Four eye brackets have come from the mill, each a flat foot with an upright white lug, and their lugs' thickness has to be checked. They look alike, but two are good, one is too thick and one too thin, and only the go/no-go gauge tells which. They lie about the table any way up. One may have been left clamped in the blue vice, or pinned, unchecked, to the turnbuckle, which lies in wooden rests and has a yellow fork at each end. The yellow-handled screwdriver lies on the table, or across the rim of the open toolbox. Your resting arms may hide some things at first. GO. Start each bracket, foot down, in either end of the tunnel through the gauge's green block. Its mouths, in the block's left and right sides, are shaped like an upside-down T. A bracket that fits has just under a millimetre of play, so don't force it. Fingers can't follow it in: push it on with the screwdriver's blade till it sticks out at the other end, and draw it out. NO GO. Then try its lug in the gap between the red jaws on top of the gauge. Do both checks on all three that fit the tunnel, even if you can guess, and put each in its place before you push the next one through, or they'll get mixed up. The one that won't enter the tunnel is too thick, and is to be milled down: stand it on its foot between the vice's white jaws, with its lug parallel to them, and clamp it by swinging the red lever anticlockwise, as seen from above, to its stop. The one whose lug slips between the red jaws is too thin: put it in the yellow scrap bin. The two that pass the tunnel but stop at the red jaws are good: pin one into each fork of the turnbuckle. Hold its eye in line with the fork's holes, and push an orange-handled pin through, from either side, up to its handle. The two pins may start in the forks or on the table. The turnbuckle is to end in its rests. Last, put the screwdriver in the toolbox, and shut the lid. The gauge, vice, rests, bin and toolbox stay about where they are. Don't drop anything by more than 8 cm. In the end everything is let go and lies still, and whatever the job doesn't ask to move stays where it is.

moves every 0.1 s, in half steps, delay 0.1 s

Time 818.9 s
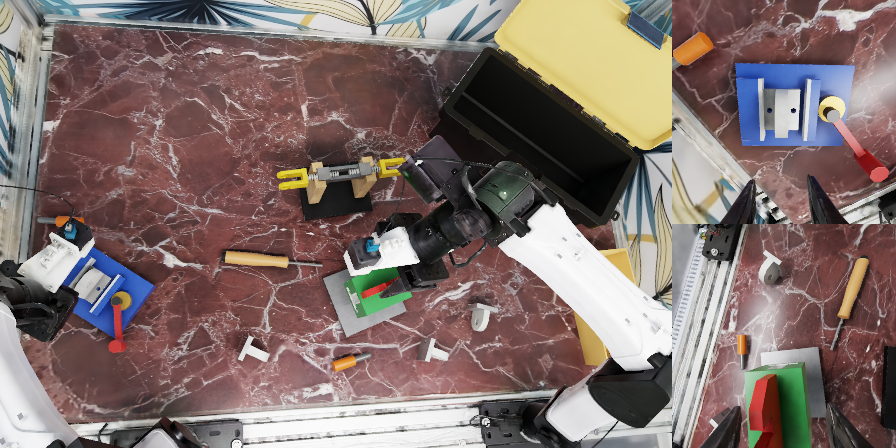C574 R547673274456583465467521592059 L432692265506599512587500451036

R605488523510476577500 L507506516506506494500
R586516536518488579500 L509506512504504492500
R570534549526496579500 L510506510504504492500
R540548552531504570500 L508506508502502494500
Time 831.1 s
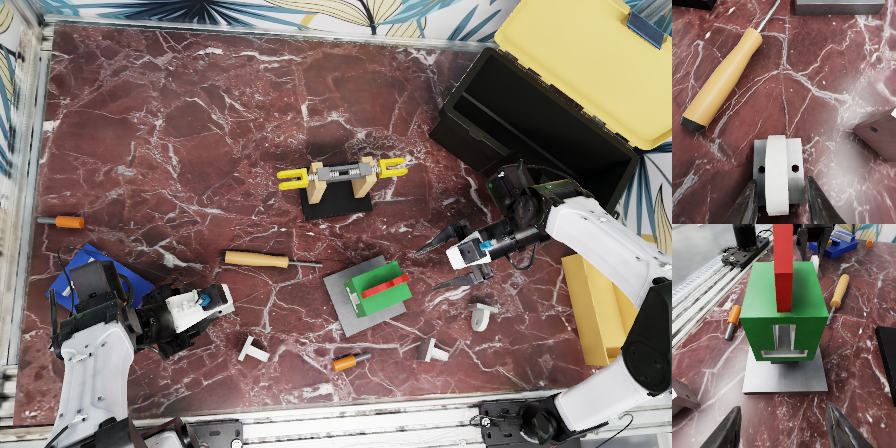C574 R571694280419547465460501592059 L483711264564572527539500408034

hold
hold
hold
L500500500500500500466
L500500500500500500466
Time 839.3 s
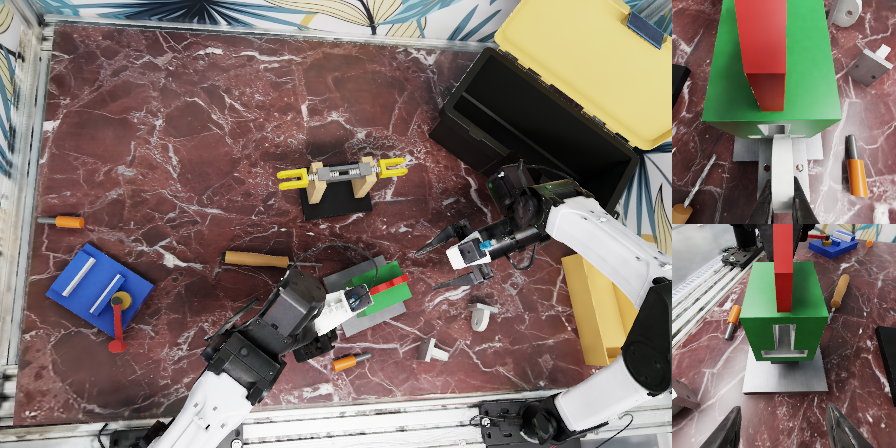C574 R571694280419547465460501592059 L533696263562574526540498408012

L500500500500500500490
L500500500500500500490
hold
hold
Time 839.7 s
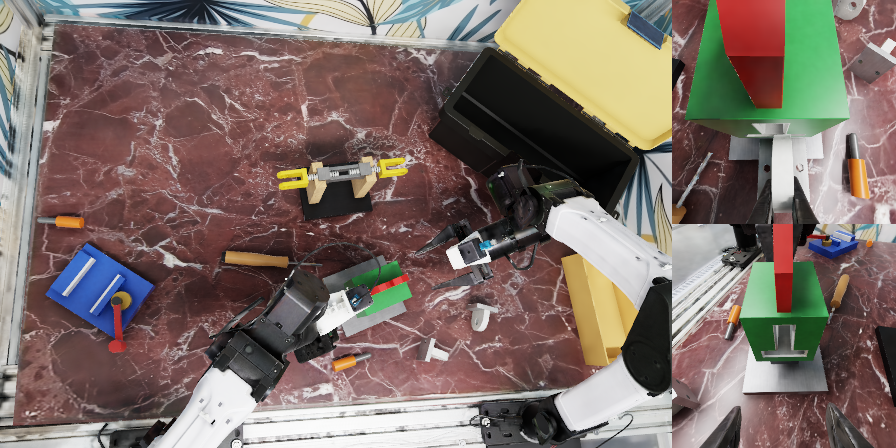C574 R571694280419547465460501592059 L533698262561575525540498408012

L500490502502500498490
L500484504504502496490
L498478506506502494490
L498472508508502494490
L498466506510504492490
L498464508510504492490
L498470506508504494490
L500478504504504496490
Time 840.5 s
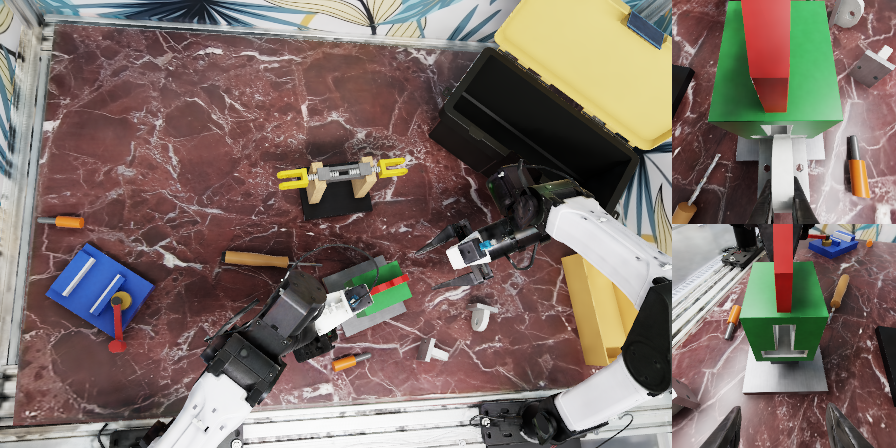C574 R571694280419547465460501592059 L532695263562573528540500408012

L500482502
L500484502
L500484502
L502482500
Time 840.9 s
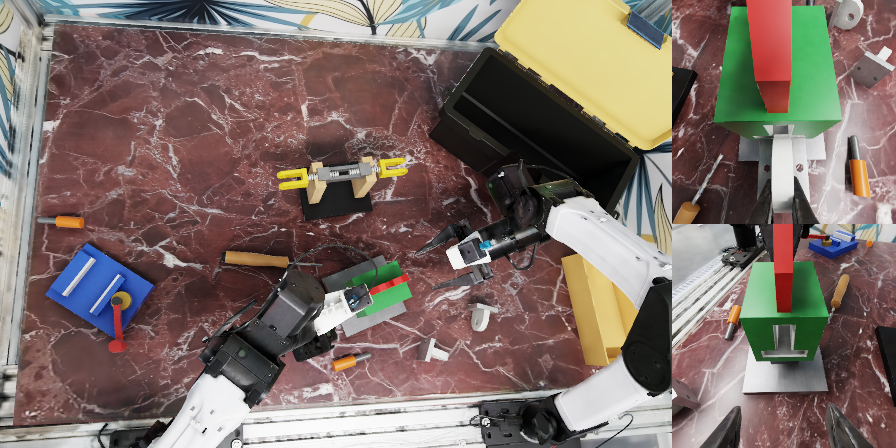C574 R571694280419547465460501592059 L532695263563573528540501408012

L502482502
L504484502
L502490502
hold
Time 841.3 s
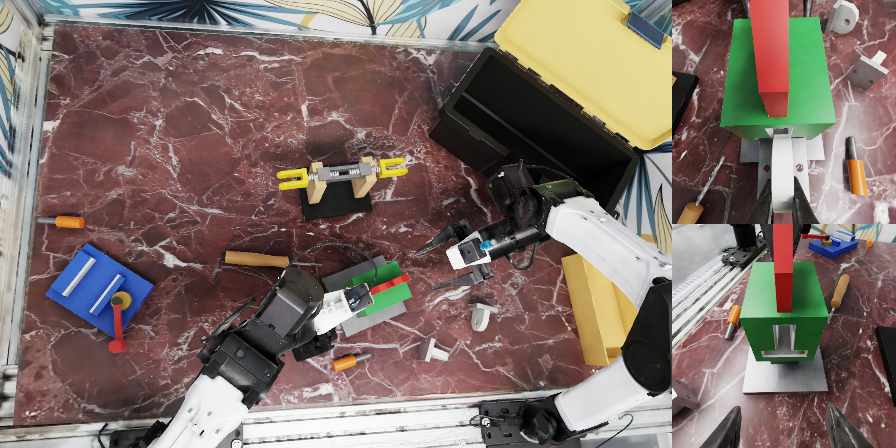C574 R571694280419547465460501592059 L532693263564572527539501408012

hold
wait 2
L500500504502498496490
L498500506502498494490
L498500504502498494490
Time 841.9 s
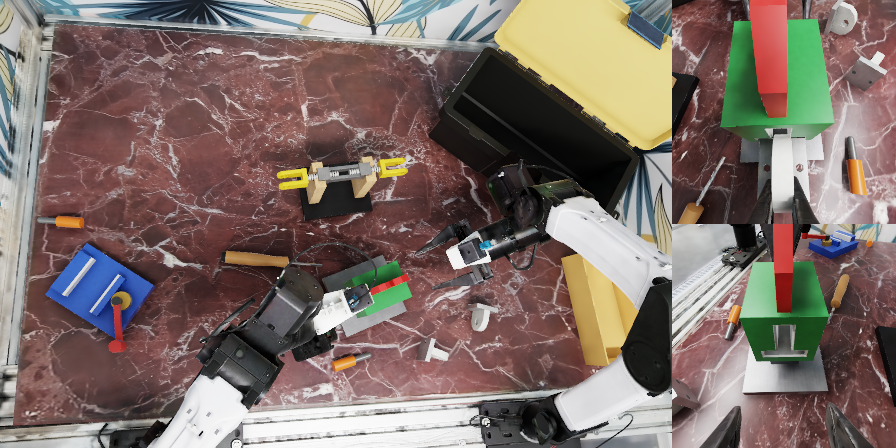C574 R571694280419547465460501592059 L532692264564572527539501408012

L500504500
L500508498
L500508498
L500508498
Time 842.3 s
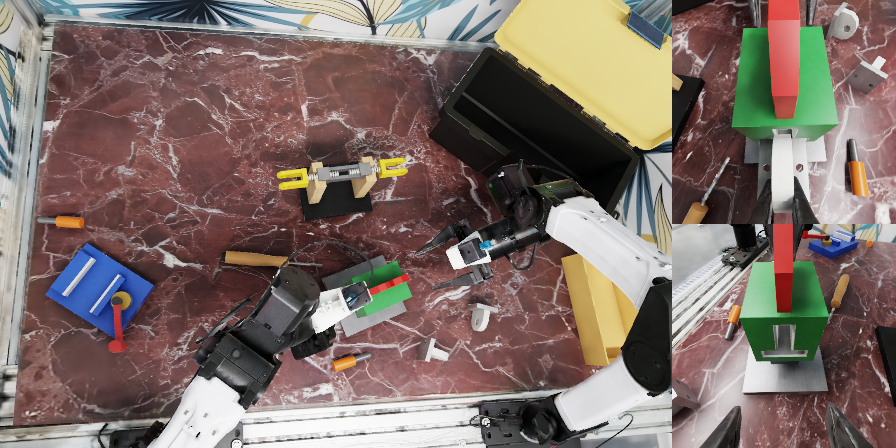C574 R571694280419547465460501592059 L532692264565571529539501408012

L502508498
L500506498
hold
hold
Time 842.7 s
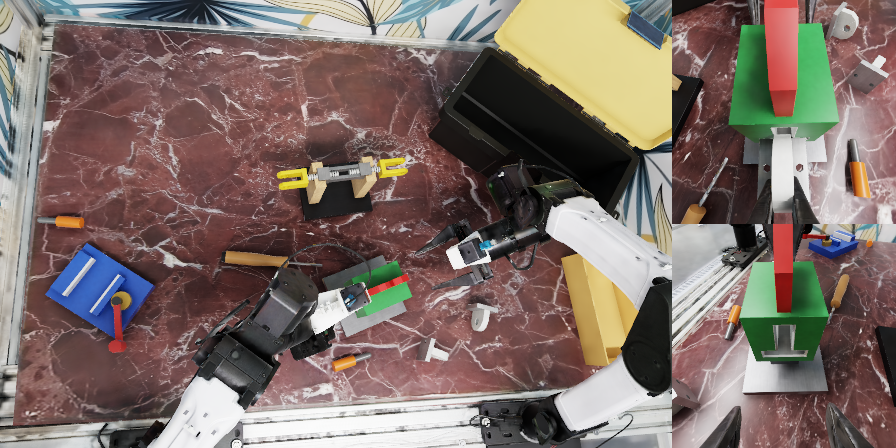C574 R571694280419547465460501592059 L532693264566570529539501408012

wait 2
L502502498498500502490
L502502498498498504490
L502502500498498506490
L502502502498498506490
L504500504498498506490
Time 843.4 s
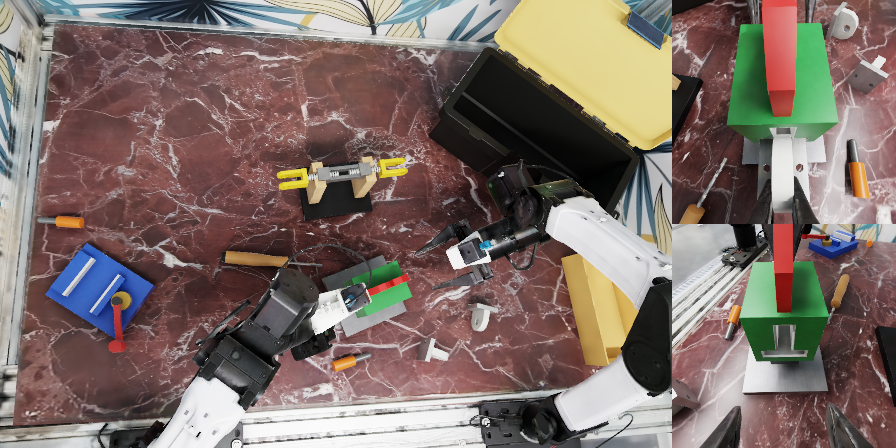C574 R571694280419547465460501592059 L532693264565570529539501408012

L508498508498498506490
L512496511498498506490
L515496513
L512496509
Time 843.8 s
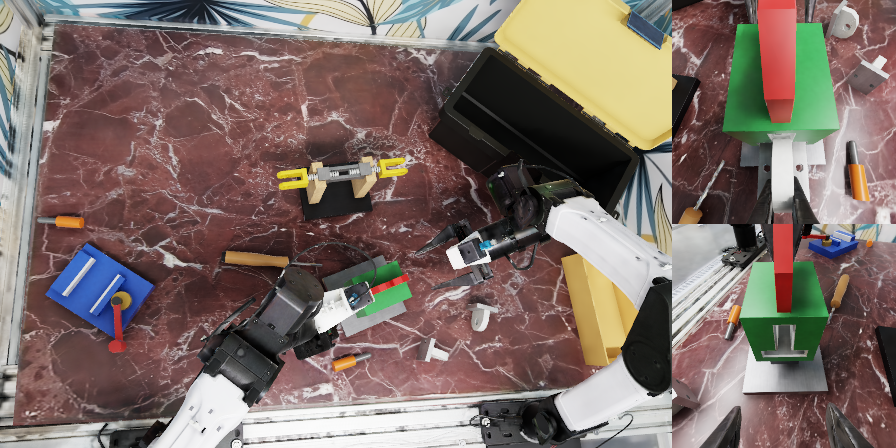C574 R571694280419547465460501592059 L533693264565571528539500408012

L513496511
L515496511
L515496511
L517498513
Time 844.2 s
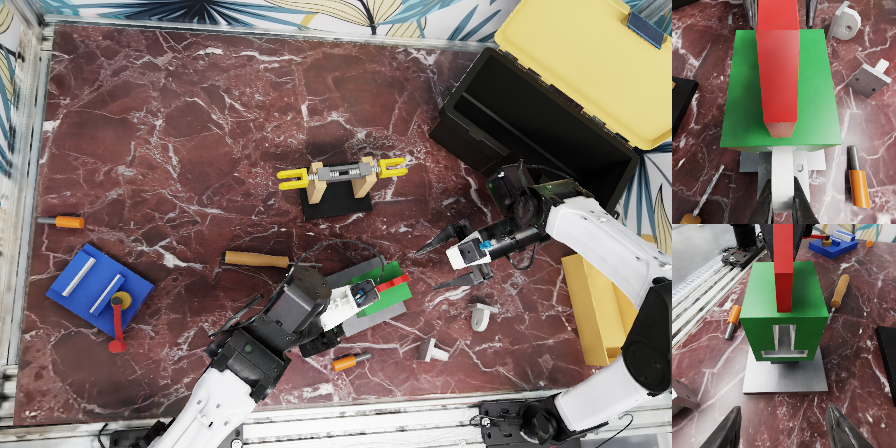C574 R571694280419547465460501592059 L535693265564572528540500408012

L517498513
L517498513
L512498509
L508498506
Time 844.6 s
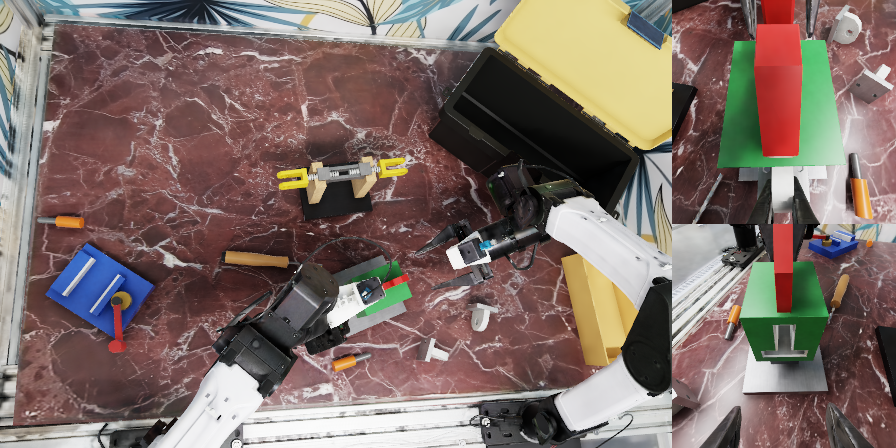C574 R571694280419547465460501592059 L537693266564571527539500408012

L506498506
L504498506
L504498506
L504498506
